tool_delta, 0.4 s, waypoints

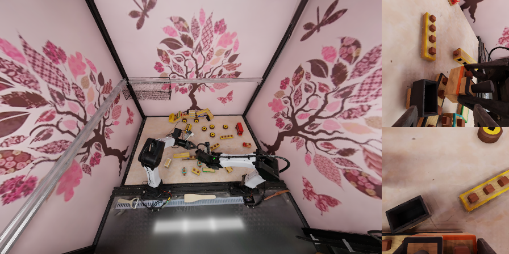R 122 794 385, -3 71 70, 100 0 4, 63. L 32 777 439, 92 39 -8, 28 -77 -57, 54. Camera 871, 0 77 64, 100 0 0

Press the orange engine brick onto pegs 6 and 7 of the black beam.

R495499507500500500459 L500500500500500500499
